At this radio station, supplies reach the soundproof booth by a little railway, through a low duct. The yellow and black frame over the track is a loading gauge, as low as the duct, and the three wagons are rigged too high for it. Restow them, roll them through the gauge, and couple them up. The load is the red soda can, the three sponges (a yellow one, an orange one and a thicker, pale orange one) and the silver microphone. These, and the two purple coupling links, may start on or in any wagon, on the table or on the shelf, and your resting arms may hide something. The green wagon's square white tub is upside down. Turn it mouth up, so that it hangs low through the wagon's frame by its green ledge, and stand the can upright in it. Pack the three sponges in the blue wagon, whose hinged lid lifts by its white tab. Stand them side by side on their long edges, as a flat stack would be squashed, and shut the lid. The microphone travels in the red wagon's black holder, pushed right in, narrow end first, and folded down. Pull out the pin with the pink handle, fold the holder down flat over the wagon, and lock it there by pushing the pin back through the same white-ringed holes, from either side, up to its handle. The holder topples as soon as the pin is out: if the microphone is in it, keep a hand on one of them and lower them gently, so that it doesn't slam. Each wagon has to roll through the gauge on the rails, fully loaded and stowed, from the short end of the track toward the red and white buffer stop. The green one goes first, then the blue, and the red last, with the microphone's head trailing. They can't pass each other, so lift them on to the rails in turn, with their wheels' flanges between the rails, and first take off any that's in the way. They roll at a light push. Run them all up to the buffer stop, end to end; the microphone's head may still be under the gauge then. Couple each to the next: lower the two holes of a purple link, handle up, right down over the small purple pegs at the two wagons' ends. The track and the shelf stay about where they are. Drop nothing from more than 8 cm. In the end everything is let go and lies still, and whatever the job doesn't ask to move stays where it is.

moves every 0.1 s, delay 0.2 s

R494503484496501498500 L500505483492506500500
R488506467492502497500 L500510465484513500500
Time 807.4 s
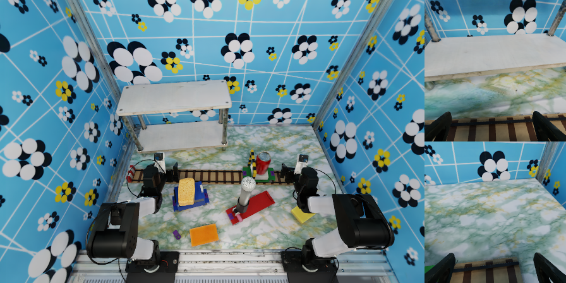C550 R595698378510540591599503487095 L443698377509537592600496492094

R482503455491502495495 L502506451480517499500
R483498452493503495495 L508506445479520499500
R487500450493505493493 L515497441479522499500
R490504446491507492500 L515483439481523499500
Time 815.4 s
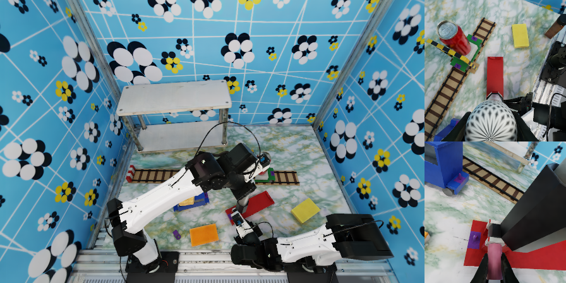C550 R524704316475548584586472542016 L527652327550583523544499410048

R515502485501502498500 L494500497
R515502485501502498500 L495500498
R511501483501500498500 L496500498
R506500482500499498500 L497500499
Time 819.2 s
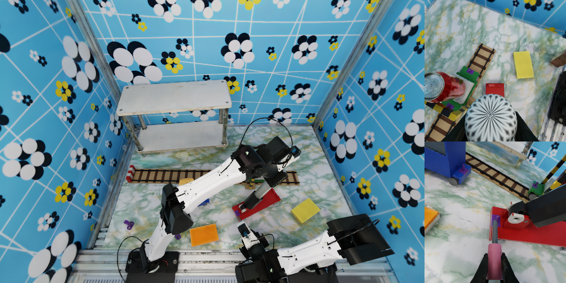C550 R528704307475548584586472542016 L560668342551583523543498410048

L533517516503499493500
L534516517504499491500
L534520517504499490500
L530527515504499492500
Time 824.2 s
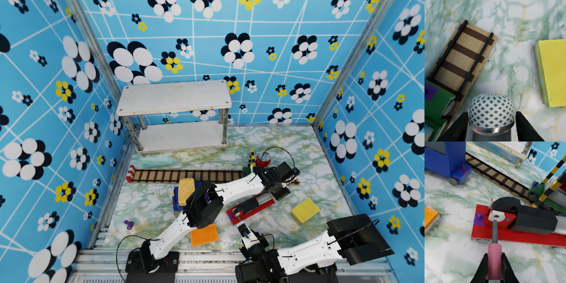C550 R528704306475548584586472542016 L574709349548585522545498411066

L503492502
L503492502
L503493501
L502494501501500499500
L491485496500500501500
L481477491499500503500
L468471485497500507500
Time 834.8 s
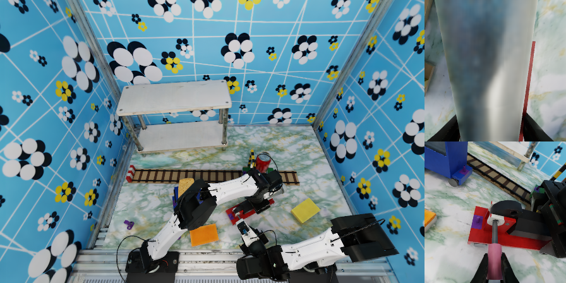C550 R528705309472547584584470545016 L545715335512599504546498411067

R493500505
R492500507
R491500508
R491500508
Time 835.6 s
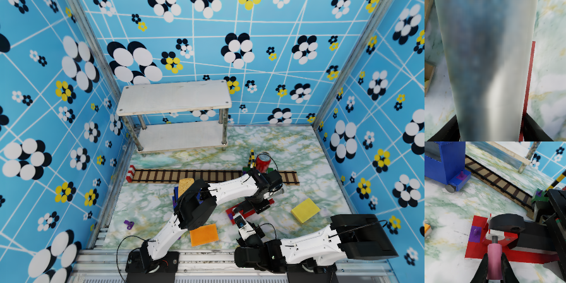C550 R525705314472547583584470545016 L545715335512599505546498411067

R494500504
R495500504500499500500
R496501505
R496501504
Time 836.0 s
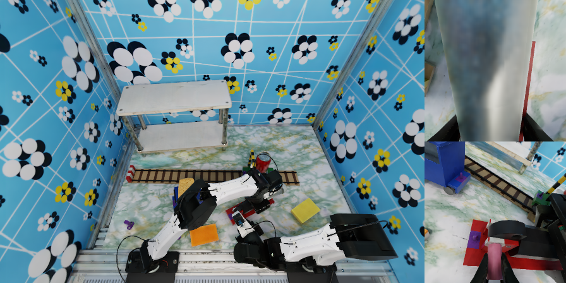C550 R525705316472547583584470545016 L545715335512599505546499411067

R497501503
R497501501 L501500497
R497501501 L502500496
R497501501 L502500496
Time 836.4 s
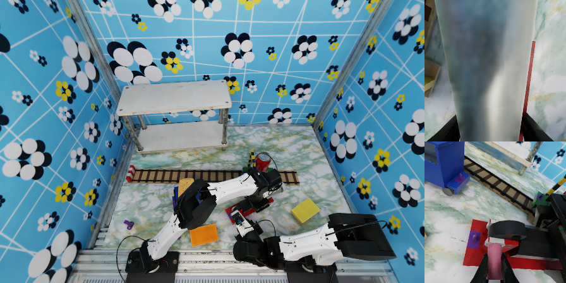C550 R524705317472547584584469545016 L544715336512599506547500412067

R498501501 L501500496
R498501500 L501500496
R498501500 L501500496
R498501500499500501522 L501500496
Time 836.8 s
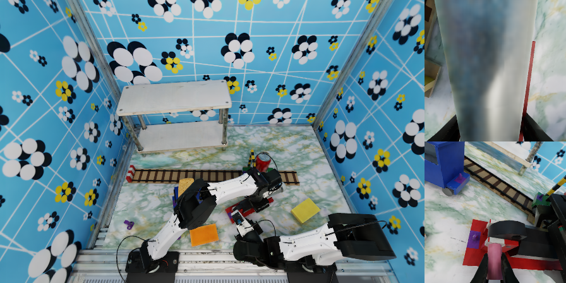C550 R524705317472547584584469545016 L544715336512599506547500412067

R498501500499500501522 L501500496
R498500500499500501513 L501500497
R497497499
R497497499
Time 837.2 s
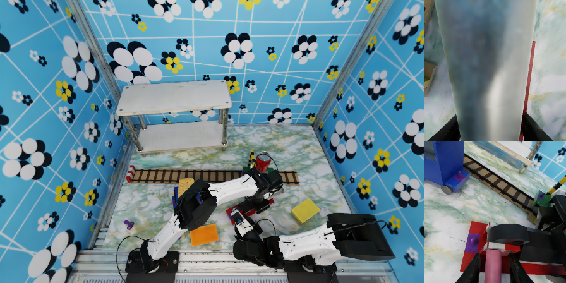C550 R524706317472548583583469546036 L545715335512599505547499412067

R497497499
R510501501500504498500
R522506502500507495500
R527500489500505491500 L499500502
R530492476500502487500 L497500502
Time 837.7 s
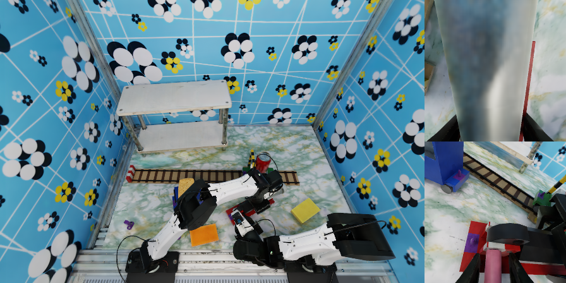C550 R525706317474549583584469545036 L546715335513599505547498412067

R530471472499499488500 L496500501
R527452475497497492500 L498500503
R532439488494499496500 L499500503
R536438495490499495500 L499500503
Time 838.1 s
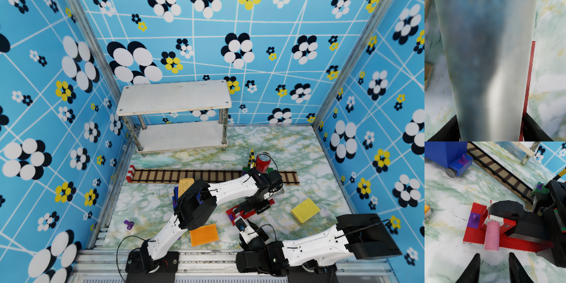C550 R529700308474555580580466549036 L545715334512599504547498412067

R540444498485496492495 L499500503
R541449497481493491495 L499500503
R541453494476487490493 L499500502
R538456489473481491500
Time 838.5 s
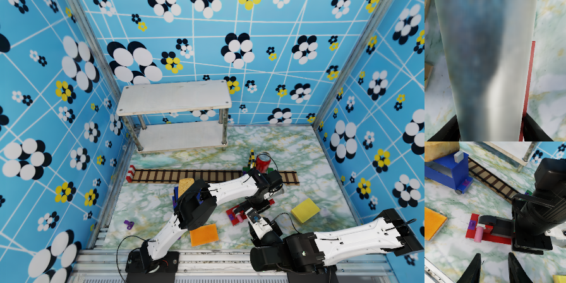C550 R536677308468563571581480554032 L545715334512599504547498412067

R538457493473480494494
R538458496474480497500
R538467502477484499494
R533475502478484500500
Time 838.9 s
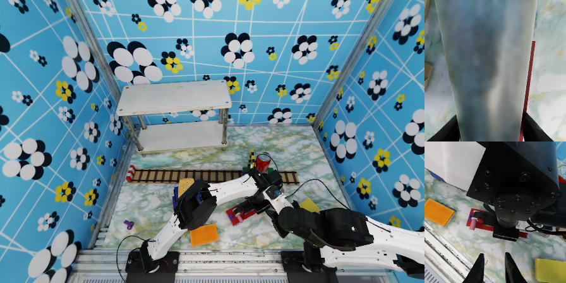C550 R550658313464577553580497560025 L545715334512599504547498412067

R527489506479484500494
R522496511479484502500
R523508521479486504494
R526515529479489506500
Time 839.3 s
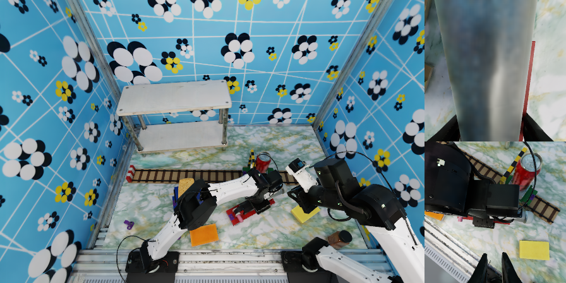C550 R566651324468587538584508553018 L545716334513599504547498412067

R525529531479490507494
R523537532479491507500
R518545529480492507500
R516546528482493507500
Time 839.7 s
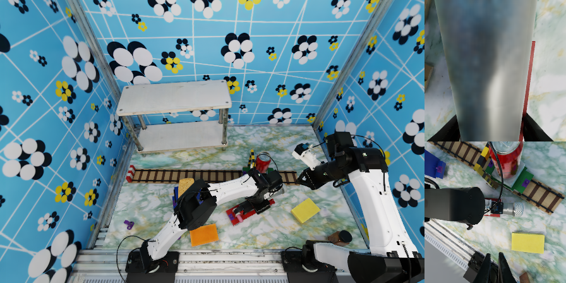C550 R578662339465593514584524549010 L545716334513599504546498411067

R514547527484494506500
R512548526485496506500
R508541524489496505500
R506536522493497504500
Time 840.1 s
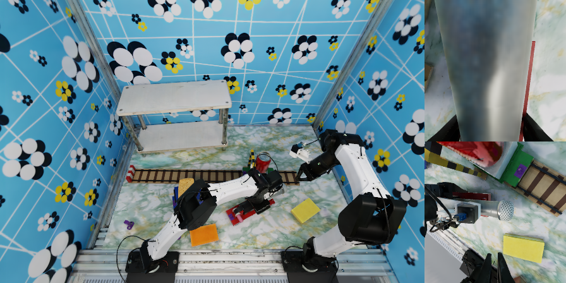C550 R585680351462592492581538544010 L545716334513599504546498411067

R505538519493497504500
R504544518491498504500
R503543513489498504491
R501538509490498504491
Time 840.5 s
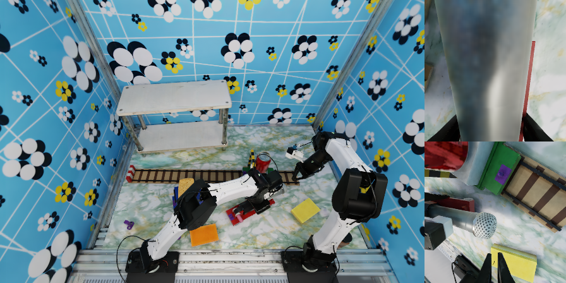C550 R588695359460590483580544542010 L545716334513599504546498411067

R499518502494498503500
R498504498496499503500
R498495495497499503500
R498495494497499503500
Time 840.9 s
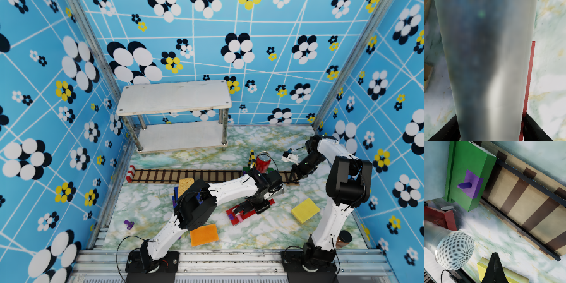C550 R589706362459588477579547539000 L545716334513599504546498411067

R497495493496499503500
R496496492496499503500
R496496492496499503500
R496497491496499503500
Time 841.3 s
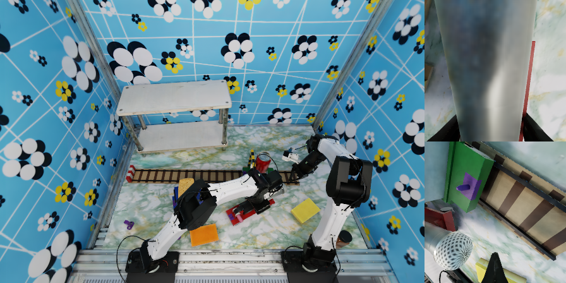C550 R589706363459588478579547540000 L545716334513599504546498411067

R496498493496500502500
R497499496
R498499498
hold
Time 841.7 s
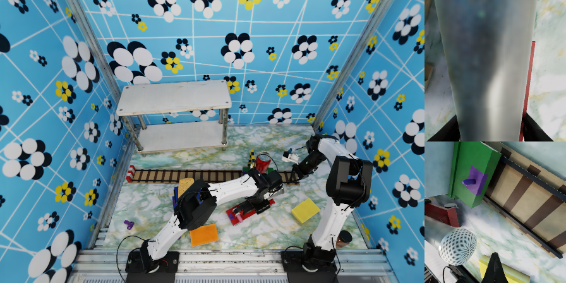C550 R589705361457587475578550539000 L545716334513599504546498411067

hold
hold
hold
hold
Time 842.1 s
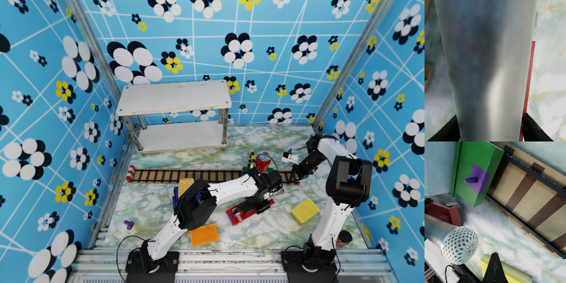C550 R588705361457586474578550538000 L545716334512599504546498411067

hold
R498500500
R495499498
R495499498
R494498496
R492498494
R493498493
R492496493
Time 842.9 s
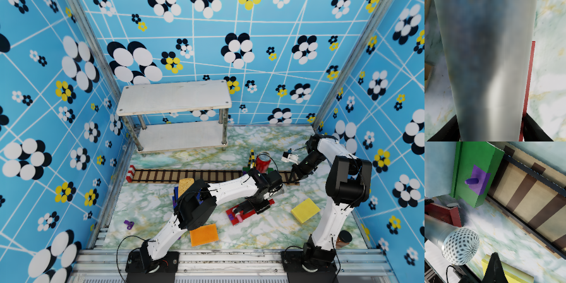C550 R587705360456586473578551537000 L545716334512599504546498411067

R492493495504500499500
R493493497505500499500
R493493497505500499500
R493495496504500499500
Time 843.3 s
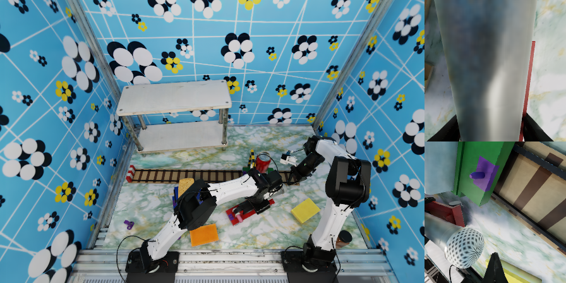C550 R585705358456586472578552536000 L545716334512599504546498411067

R493496497503500499500
R493496497503500499500
R493496498504501499500
R492496497504501500500
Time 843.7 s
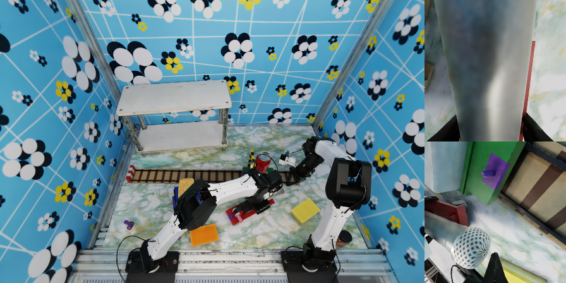C550 R584705357457586472578551537000 L545716334512599504546498411067

R492495498504500500500
R492495498504500500500
R492496497504500499500
R494496497503500499500
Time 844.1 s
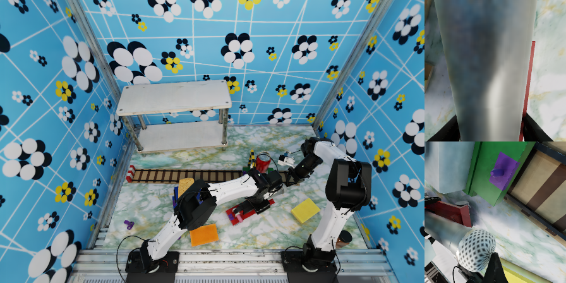C550 R582704356456586472578551537000 L545716334512599504546498411067

R496496499503500499500
R497497499
R497497499
R497497499
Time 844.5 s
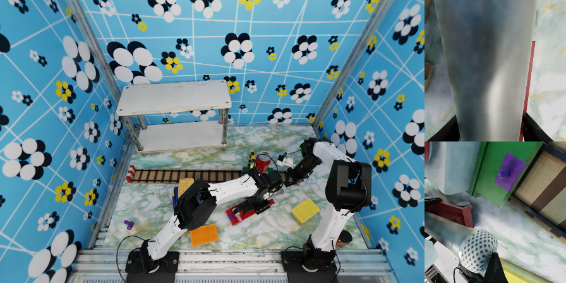C550 R581704355457586473578551537000 L545715334512599504547498411067

R497497499503500500500
R498497499
R499498500
hold
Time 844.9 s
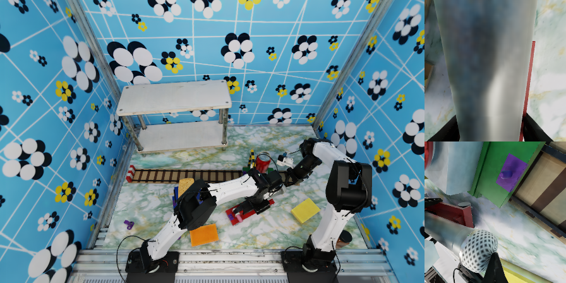C550 R581704355457587475578550538000 L545715334512599504547498411067

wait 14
L501501501
L501501501
R499498492497498500500 L501501500500501500521
R499496486495496501500 L502501500500501500521
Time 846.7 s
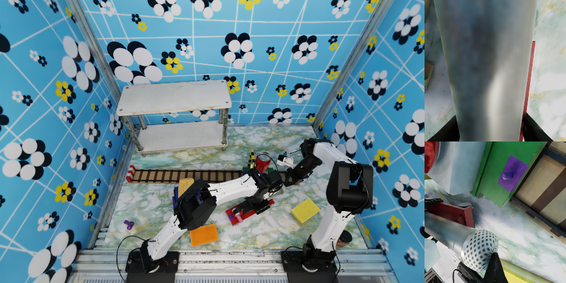C550 R581703355457587475578550538000 L545715334512599504547498411067

R509486492496495501514 L496502497499500503515
R521476502498495501506 L489504494497500506500
R515458515508489499512 L485489491496500506500
R506447522515484498507 L483474489495499506500
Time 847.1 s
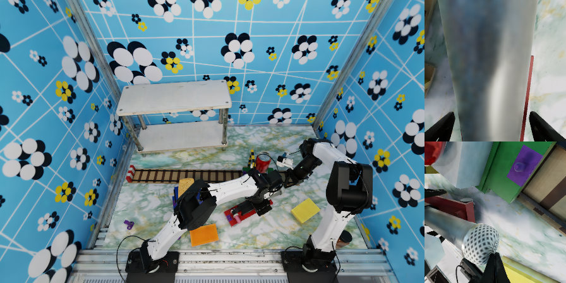C550 R580700354456585472576552539009 L545715335512599505547499412087

R490444520521476496524 L487455491494495501500
R480440519526471494518 L491442493493492497500
R475441519530467493530 L488444495488484494500
R474444521532465492522 L482454497483478494500
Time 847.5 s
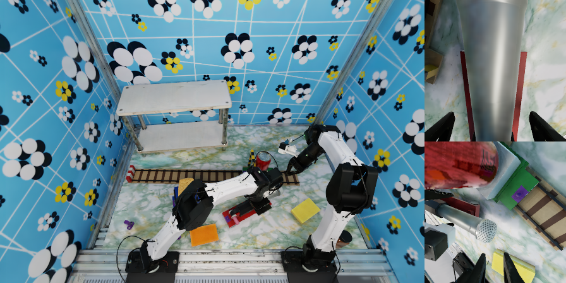C550 R577683362459590484566542562032 L543705334512599505548498412087

R475458524531465492531 L474460504477470493500
R475471528529465492520 L471460510474465491500
R478488526522469492527 L472457514472462488500
R479501526517474492517 L474454514471461486500
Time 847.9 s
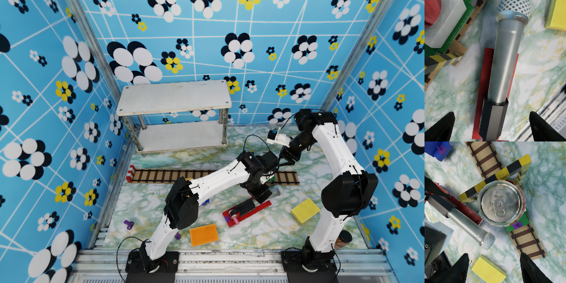C550 R564667366464593499539516591072 L538689338523597497568482429087

R490510522510483493509 L476457514470461484500
R500512519506491493500 L477461513469462483500
R508507518506497494500 L478468514468463483500
R509503518506499495500 L478472516467464482500
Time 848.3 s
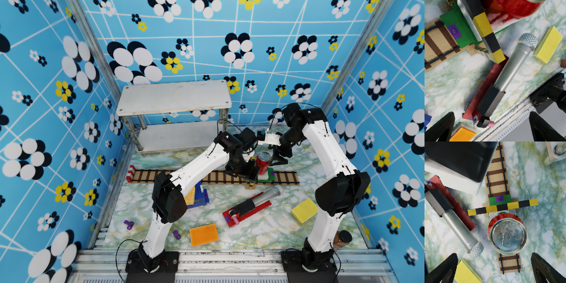C550 R557666367466594500518506598089 L529674347543590491584457467087

R509503517506500495500 L479480517465466481505
R509503517506500496500 L479485519465467479505
R507504514504500496500 L480489521465468477500
R506503510502501497500 L480490523465469476500
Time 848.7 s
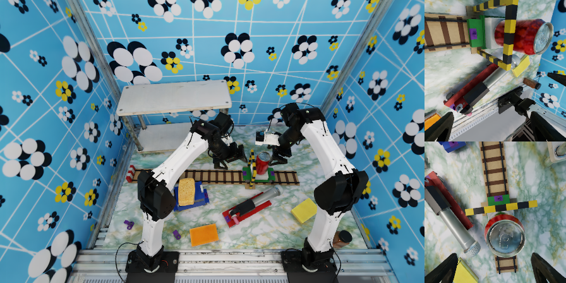C550 R557666369467595503516503599089 L520666356562578491579440513091

R504502506 L479495525467471475500
R502500502 L477499527468473474500
L478507525469477475500
L480509524472480475500
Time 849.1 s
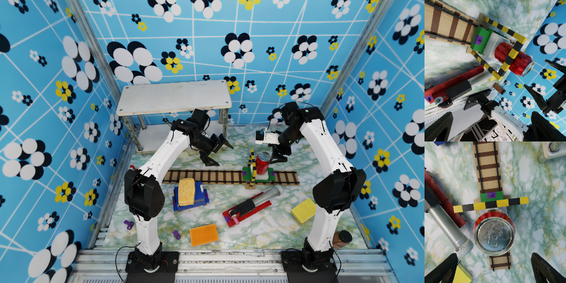C550 R559668371470595505516500599089 L509665366578562496553436555091

L481518517474484479500
L481526509476487482500
L490517503482493487500
L498507499488497490500
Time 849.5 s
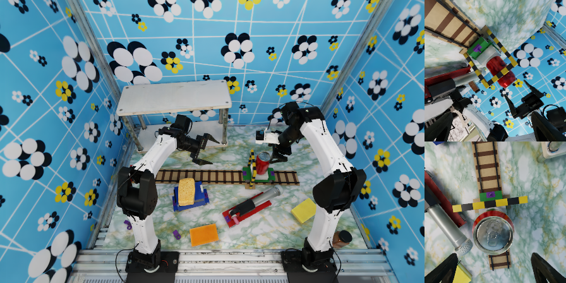C550 R559667372470595505517500599089 L500672374587549503528445579091

L505497498494501492500
L506498495494502493500
L505500493493502494500
L505501493493502494500
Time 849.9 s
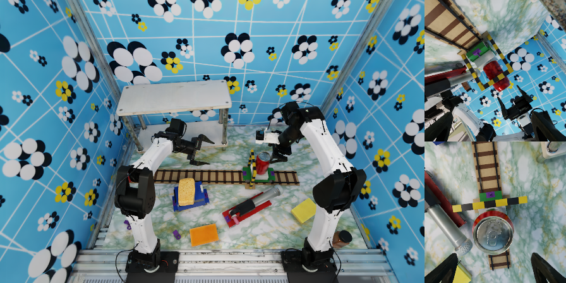C550 R559667372470595505517500599089 L498674376589545506521448583091

L504502493494502495500
L503504495495502497500
L502504497497501498500
L501505498
